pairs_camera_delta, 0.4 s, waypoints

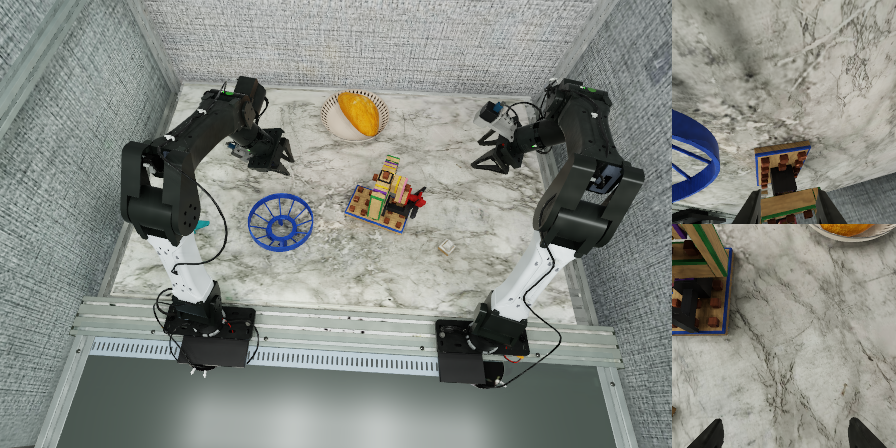R 340 -168 868, -61 12 78, 39 -81 43, 70. L -121 -142 907, 48 35 81, 28 -93 24, 32. Camera 865, 0 -46 -89

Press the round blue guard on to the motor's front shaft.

R: position x=+0 y=+0 z=+0 grip=+1 | L: position x=-19 y=+42 z=-11 rotation rx=-17.2 ry=-6.2 rz=-6.6 grip=-5
